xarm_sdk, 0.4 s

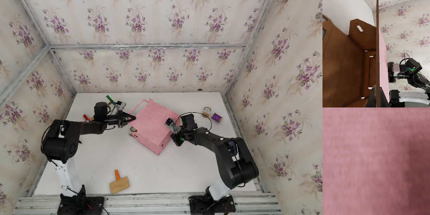R 332 -133 66, 39 49 -78, 78 -62 0, 0. L 413 87 136, 23 -95 -20, -17 -24 96, 3. Camera -141 -57 885, 65 -1 -76, -1 -100 1
right.set_servo_cartesian([332.5, -133.0, 65.7, -180.0, -38.6, 51.4])
right.set_gripper_position(0)
left.set_servo_cartesian([412.5, 87.4, 135.5, 101.6, -12.4, 10.9])
left.set_gripper_position(27)

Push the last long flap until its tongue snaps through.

right.set_servo_cartesian([299.1, -171.3, 86.8, -179.7, -39.6, 52.8])
left.set_servo_cartesian([407.0, 89.2, 115.0, 104.0, -9.4, 10.7])
left.set_gripper_position(0)
